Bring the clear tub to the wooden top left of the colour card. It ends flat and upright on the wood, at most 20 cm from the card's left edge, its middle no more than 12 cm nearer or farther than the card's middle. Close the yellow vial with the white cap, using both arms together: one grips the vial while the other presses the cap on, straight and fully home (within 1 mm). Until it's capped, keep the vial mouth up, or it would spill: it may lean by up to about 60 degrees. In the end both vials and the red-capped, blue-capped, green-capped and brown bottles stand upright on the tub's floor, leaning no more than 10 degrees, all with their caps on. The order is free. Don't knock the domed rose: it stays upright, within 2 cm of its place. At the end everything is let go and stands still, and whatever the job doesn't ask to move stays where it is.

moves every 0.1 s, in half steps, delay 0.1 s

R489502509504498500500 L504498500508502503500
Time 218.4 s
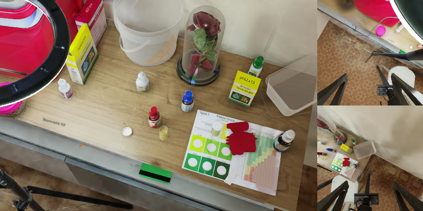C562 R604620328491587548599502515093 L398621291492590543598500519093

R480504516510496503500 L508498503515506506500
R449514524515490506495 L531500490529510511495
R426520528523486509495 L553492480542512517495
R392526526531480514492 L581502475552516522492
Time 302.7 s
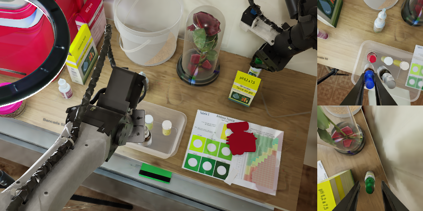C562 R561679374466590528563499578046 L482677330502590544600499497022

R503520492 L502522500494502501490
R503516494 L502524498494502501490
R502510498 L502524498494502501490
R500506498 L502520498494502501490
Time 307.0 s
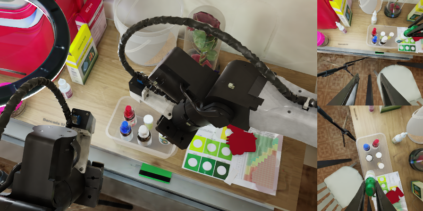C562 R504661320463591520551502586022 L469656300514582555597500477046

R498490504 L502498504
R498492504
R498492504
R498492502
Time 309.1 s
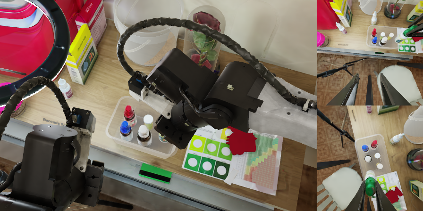C562 R503661321464590522553500585022 L469655300514582556597500477046

R484550512503500506490
R491584509
R500600504
R502604504498500498490
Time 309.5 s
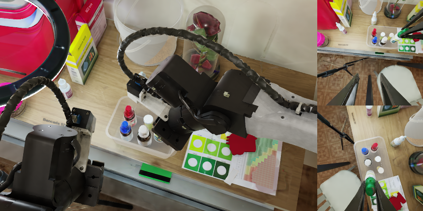C562 R501666322460589524553500585022 L469655300514582555597500477046

R504590502496502496490
R506576501495502493490
R508558501495500493490
R510546499495500493490
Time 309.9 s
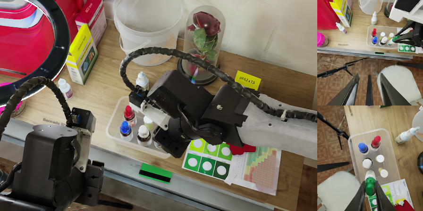C562 R501675322460588524553500585022 L469655300514582555597500477046

R510542497495500491490
R511542495495500491490
R513544495493500491490
R515544496493500491490
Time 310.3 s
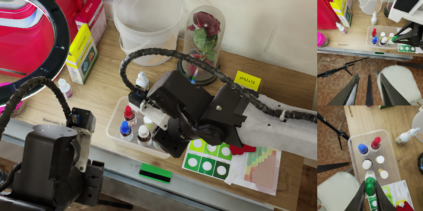C562 R501675322460588525553500585022 L469655300514582556597500477046

R513540493495500491490
R509526493497500494490
R502508498
hold
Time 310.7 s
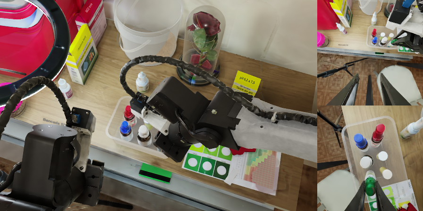C562 R503680321463590523553500585022 L469655300514582556597500477046

hold
hold
R500498500500500500514
R500500500500500500511
R500500500500500500508
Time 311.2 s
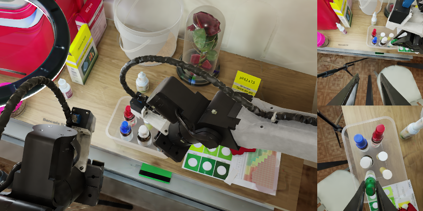C562 R503680321463590523553500585029 L469655300514582556597500477046

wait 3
R506490497498500498500
R511480493496500496500
R513456493
R510428497
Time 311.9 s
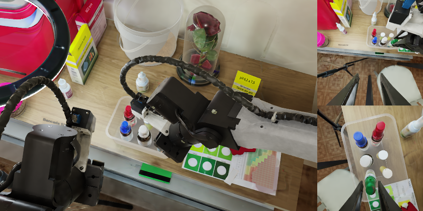C562 R503680321465591522553500585033 L469655300514582556597500477046

R516422498500502502500
R529426495502504504500
R568432488502508502513
R596432487502512502513
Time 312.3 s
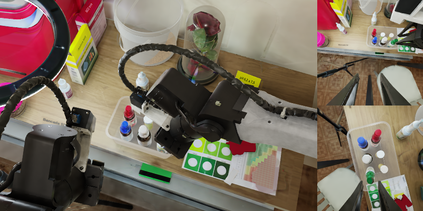C562 R505673321465591522553500585036 L469655300514582556597500477046

R614436485500514500515
R612440485500514502509
R596450485500512502510
R582462485500510500505
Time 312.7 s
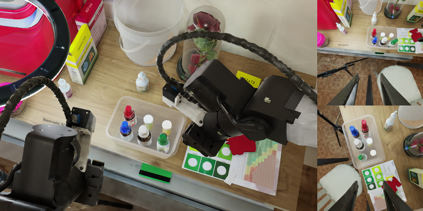C562 R520665319466591525558500581055 L469655300514582556597500477046

R558472488500508500500
R541480491
R529486493
R521488494
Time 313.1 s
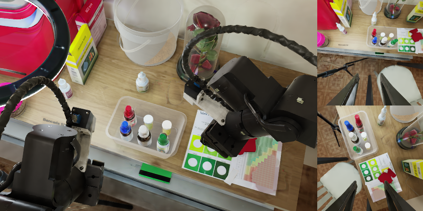C562 R527662318466591526561500579058 L469655300514582556597500477046

R517486494
R515486494
R515486494
R515486494
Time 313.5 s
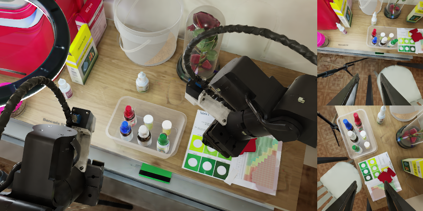C562 R528662318467591526562500579058 L469655300514582556597500477046

R513486495
R508490499
hold
hold
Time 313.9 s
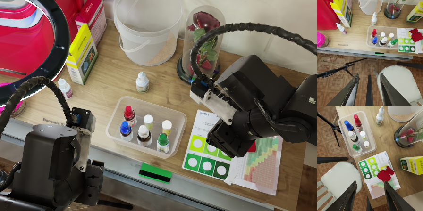C562 R530659318466590526562500578058 L469655300514582556597500477046

hold
hold
hold
hold
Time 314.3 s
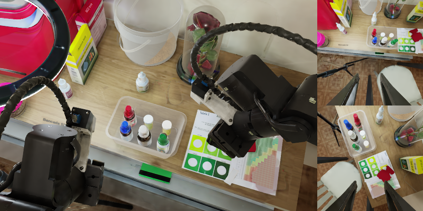C562 R530660317467591526562500578058 L469655300514582556597500477046

hold
hold
hold
hold
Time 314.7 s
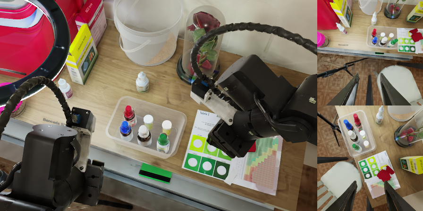C562 R530660317467591526562500578058 L469655300514582556597500477046

hold
hold
hold
hold
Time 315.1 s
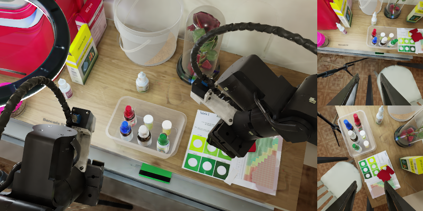C562 R530660317467591526562500578058 L469655300514582556597500477046

done
